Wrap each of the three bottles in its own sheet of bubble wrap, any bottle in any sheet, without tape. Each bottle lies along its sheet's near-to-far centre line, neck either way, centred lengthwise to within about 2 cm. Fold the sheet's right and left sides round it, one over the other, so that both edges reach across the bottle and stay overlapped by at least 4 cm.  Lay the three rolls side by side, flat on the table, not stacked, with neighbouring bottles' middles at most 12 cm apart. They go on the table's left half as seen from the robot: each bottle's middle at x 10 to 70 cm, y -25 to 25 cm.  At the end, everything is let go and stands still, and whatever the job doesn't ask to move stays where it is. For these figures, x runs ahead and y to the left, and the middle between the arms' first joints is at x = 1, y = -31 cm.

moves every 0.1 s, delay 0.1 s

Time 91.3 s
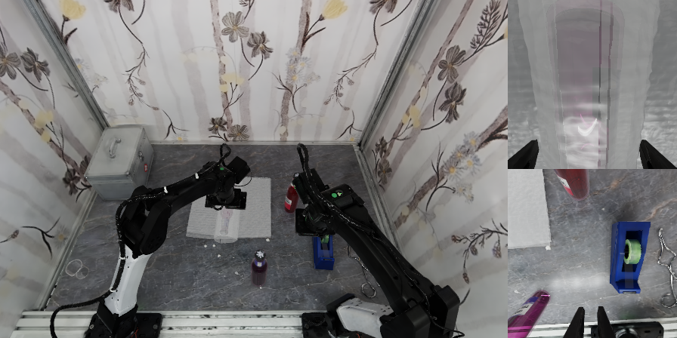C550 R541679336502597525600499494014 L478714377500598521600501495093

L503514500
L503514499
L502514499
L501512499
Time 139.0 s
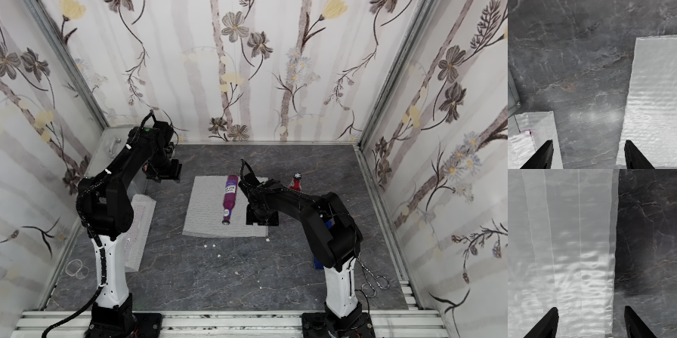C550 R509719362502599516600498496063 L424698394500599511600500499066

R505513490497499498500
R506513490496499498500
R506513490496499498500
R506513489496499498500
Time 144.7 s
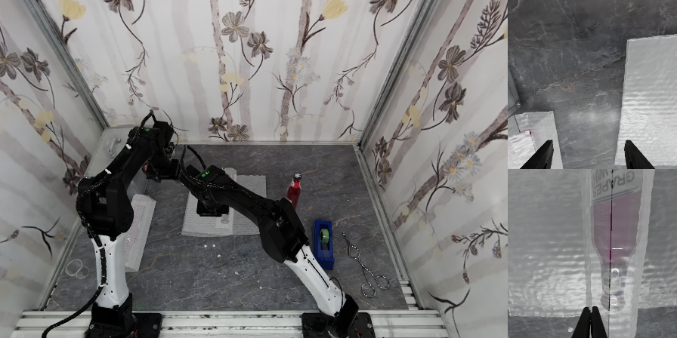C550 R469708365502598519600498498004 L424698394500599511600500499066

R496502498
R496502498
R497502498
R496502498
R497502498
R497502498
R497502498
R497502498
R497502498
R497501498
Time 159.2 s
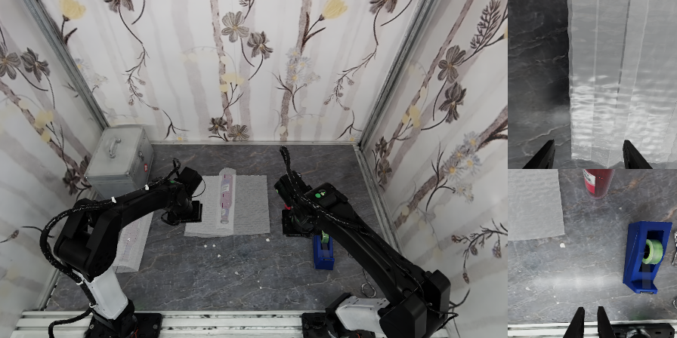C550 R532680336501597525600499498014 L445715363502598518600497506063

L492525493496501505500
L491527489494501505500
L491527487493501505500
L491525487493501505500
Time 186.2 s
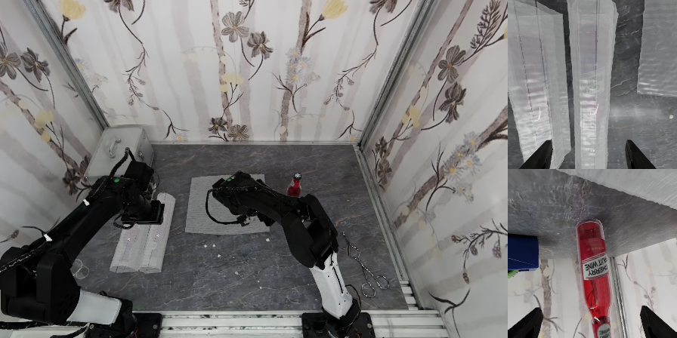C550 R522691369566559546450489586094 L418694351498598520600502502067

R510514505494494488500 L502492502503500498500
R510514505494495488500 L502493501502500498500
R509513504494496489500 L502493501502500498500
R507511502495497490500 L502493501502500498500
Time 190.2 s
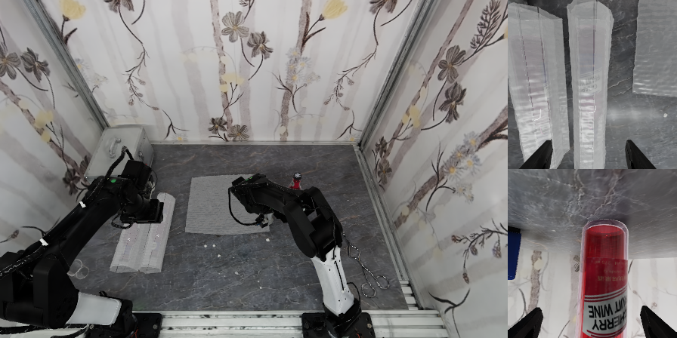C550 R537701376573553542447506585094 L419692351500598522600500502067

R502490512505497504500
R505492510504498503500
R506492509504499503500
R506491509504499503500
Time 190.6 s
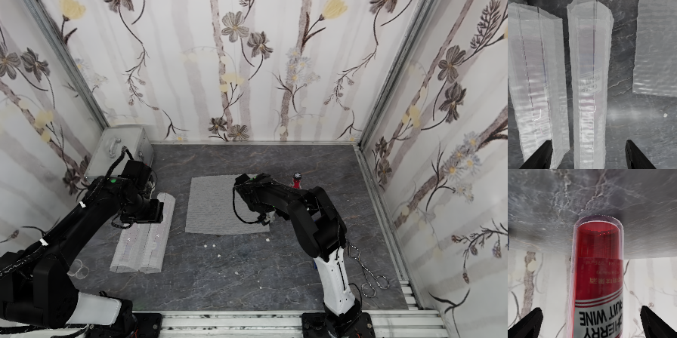C550 R539701379572554544445506583094 L419692351500598522600500502067

R504490508505498503500
R504490508504498503500
R503489507505498503500
R501489506505499503500
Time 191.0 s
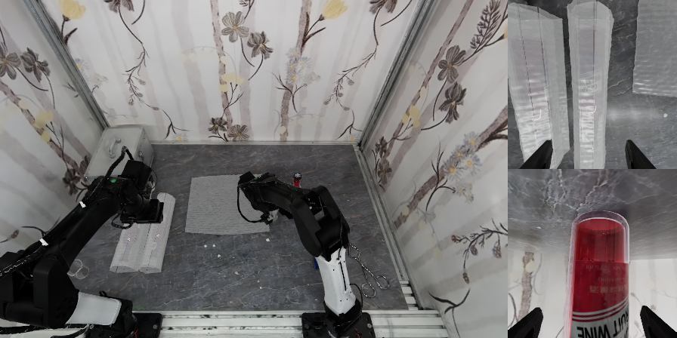C550 R541702380572554544445506583094 L419692351500598522600500502067

R499489504505499503500
R497489503505499503500
R497489503504499503500
R498489503504499503500
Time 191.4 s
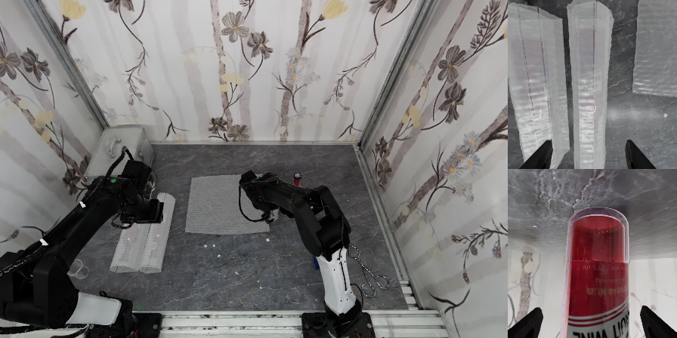C550 R541702381572554544445505583094 L419692351500598522600500502067

R498489503504499503500
R497489503504499503500
R497489502505499503500
R497489502505499503500
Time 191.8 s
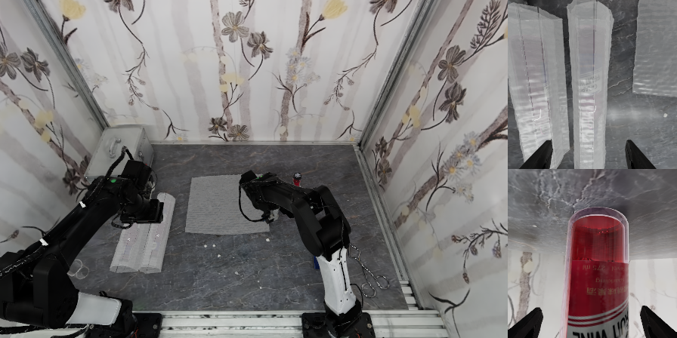C550 R541702381572554544444506583094 L419692351500598522600500502067

R498489502505499503500
R498488502504499503500
R498488502504499503500
R498488502504499503500
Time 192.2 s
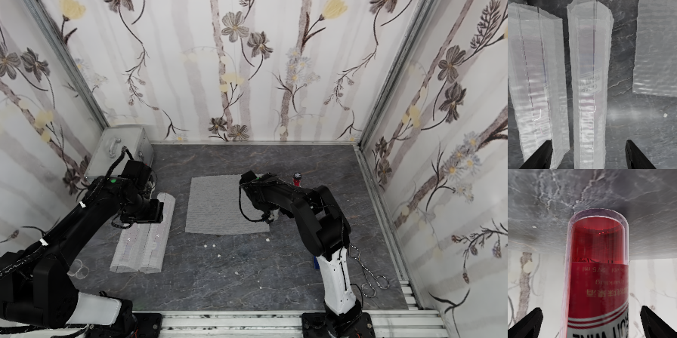C550 R541702381571554544444506583094 L419692351500598522600500502067

R498488502505500503500
R498488502505500503500
R498488502505500503500
R498488502505500503500
R498488502505500503500
R498489502504500503500
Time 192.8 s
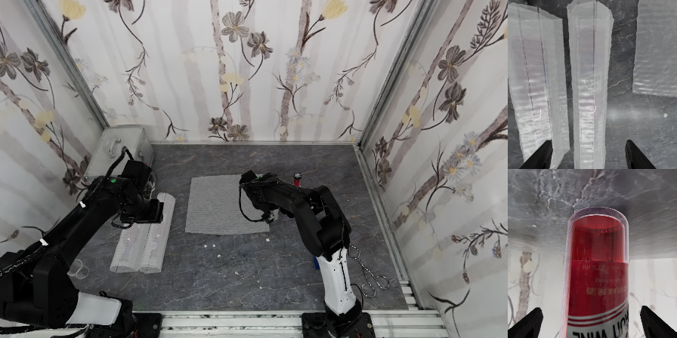C550 R541701381571554545444504583094 L419692351500598522600500502067

R498493502503500502500
R498498501
hold
hold
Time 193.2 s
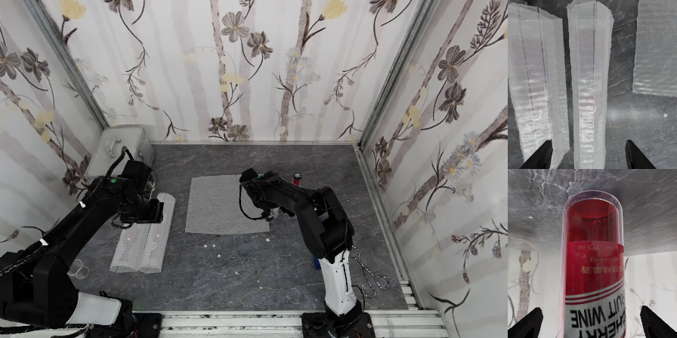C550 R541699381570554546444502583094 L419692351500598522600500502067

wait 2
R499500501501500501460
R499501501501500501460
R499501501501500501460
R500500500500500500480
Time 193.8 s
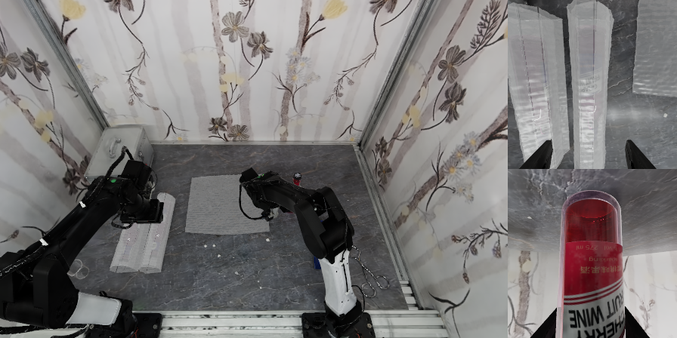C550 R541699382570554546444501583049 L419692351500598522600500502067

R500501500500500500487
R500501500500500500487
R500500500500500500487
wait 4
R501477502504500499490
R503454504507500499490
R502436505511502500490
R501419508515503502490
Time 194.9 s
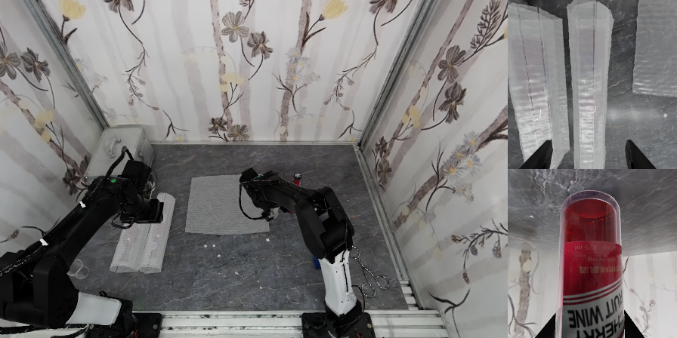C550 R541696381570554546444503583049 L419692351500598522600500502067

R501429508515503502490
R499445505515505507490
R496463502514508510490
R491479503514510515490
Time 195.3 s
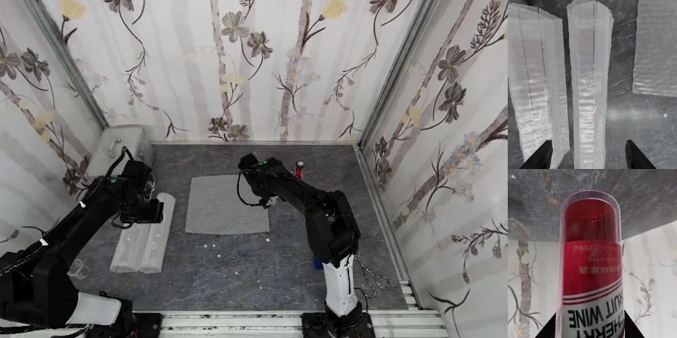C550 R539683383568555549448489585049 L419692351500598522600500502067

R486488505516512519490
R483498507516513521490
R481505507516514522490
R478507509516514522490
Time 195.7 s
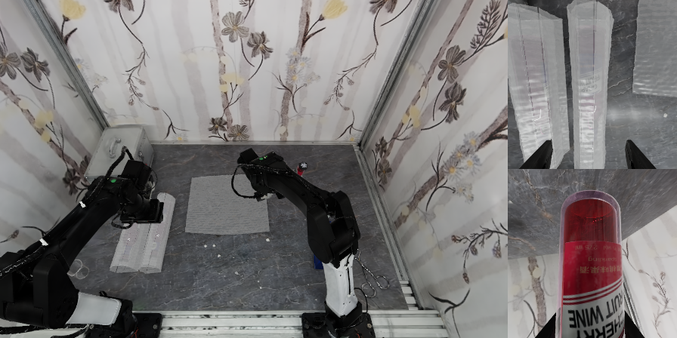C550 R536682383563562547463471588049 L419692351500598522600500502067

R476508509516514523490
R474506511517514524490
R472503512517514524490
R470501514518515525490
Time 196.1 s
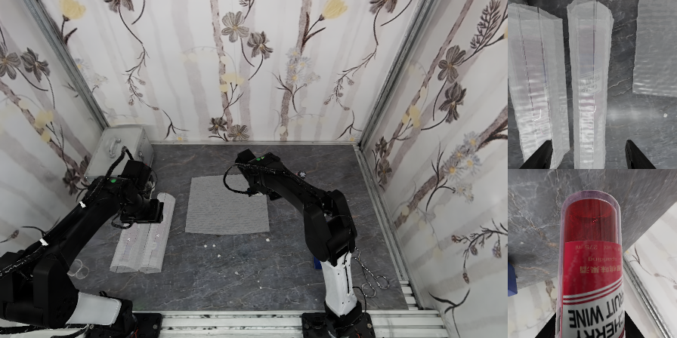C550 R531688383556570545482458589049 L419692351500598522600500502067

R469500515518515525490
R468500514518515526490
R467499514517515526490
R466498514517515526490
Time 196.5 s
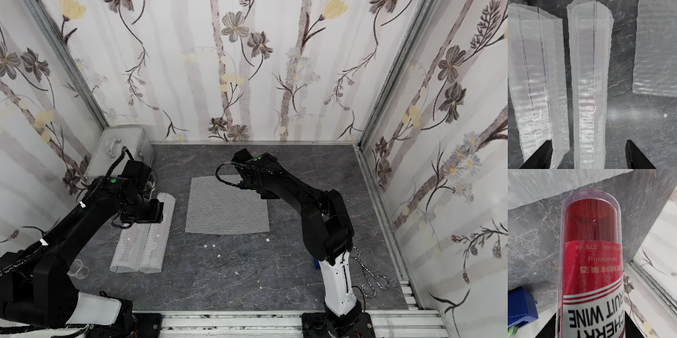C550 R525690383547576545504447585049 L419692351500598522600500502067

R464497515516516527490
R463497515516516527490
R461496516516517528490
R460496516515517529490
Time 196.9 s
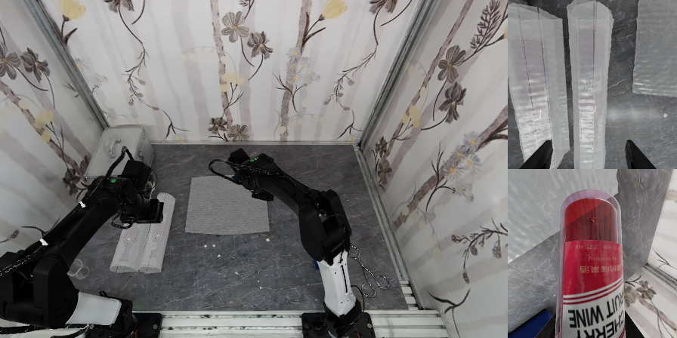C550 R517693383538580545527443578049 L419692351500598522600500502067

R459495517515517529490
R458495517514517530490
R457494518514517530490
R456493519514517530490
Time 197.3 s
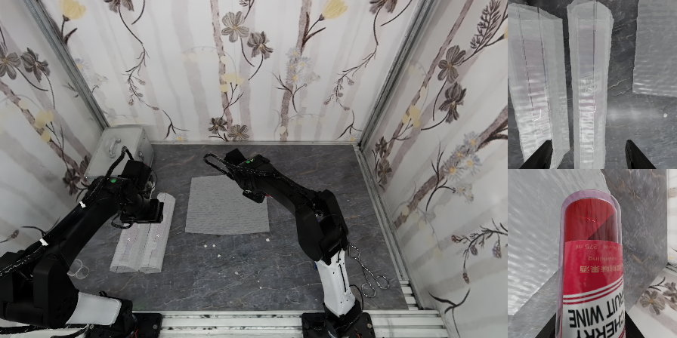C550 R510696383529585545550447568049 L419692351500598522600500502067

R454491520514518531490
R454488521514518531490
R453485522514518532490
R453482524514517532490
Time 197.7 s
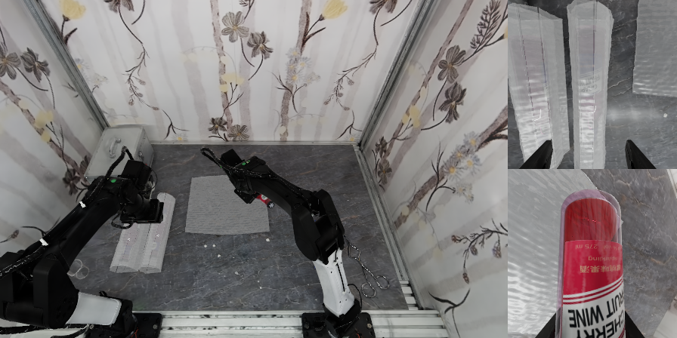C550 R502698384519587545571456555049 L419692351500598522600500502067

R453480525515517533490
R452477526515517533490
R451475526515517533490
R451473527514516534490
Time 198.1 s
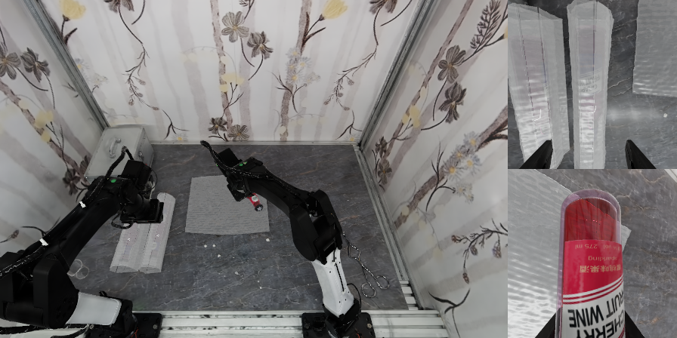C550 R494697386508587548586470540049 L419692351500598522600500502067

R450471528514516534490
R450469528514516535490
R449466529514516536490
R448469528513516536490
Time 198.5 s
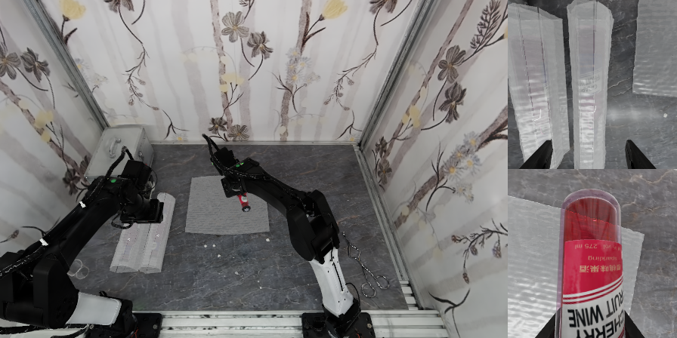C550 R487697388500586551595485526049 L419692351500598522600500502067

R447471529513515537490
R450486528512513533490
R454500527511510529490
R460508524511508525490
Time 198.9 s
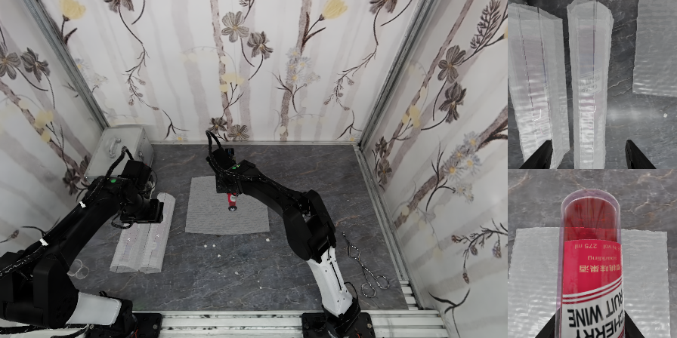C550 R478698391488583555599508509049 L419692351500598522600500502067

R468510521510505520490
R472506519510503516490
R473497521511501515490
R472491522513500514490
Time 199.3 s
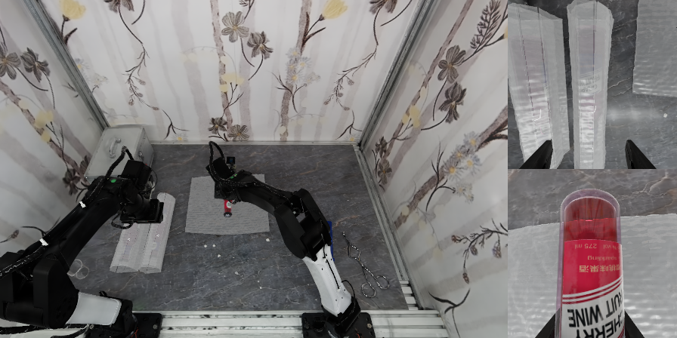C550 R477709391488584554599512504049 L419692351500598522600500502067

R473490522513499514490
R474492520512499513490
R476493518510499511490
R477493517509499510490
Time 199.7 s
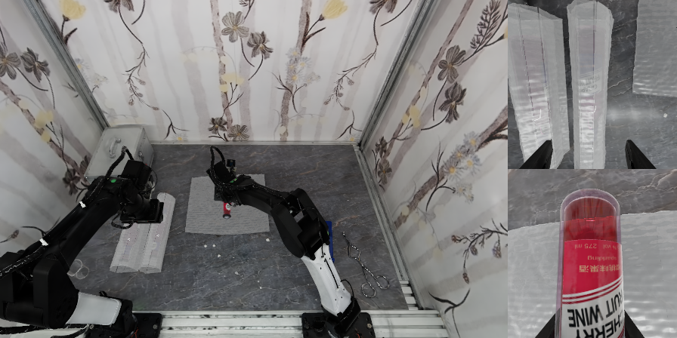C550 R476714392486582555599514504049 L419692351500598522600500502067

R480494513507499508490
R484494509506499507490
R486495506504499506490
R485493507505499506490
